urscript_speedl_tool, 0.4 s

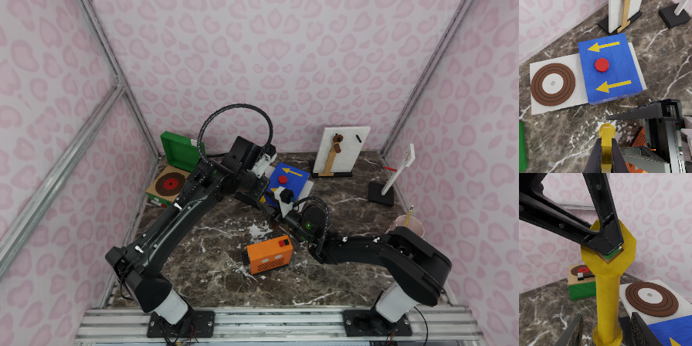R 16 653 429, -77 -8 63, 63 0 77, 44. L 6 576 433, 40 77 50, 77 2 -64, 8. Camera 887, 0 77 64, 100 0 0

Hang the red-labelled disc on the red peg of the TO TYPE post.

speedl(in_tool([0.006, 0.000, -0.071, -0.03, 0.00, 0.21]), a=5) # right
rq_move(115) # right
speedl(in_tool([-0.012, -0.068, 0.002, 0.09, -0.02, -0.12]), a=5) # left
rq_move(255) # left
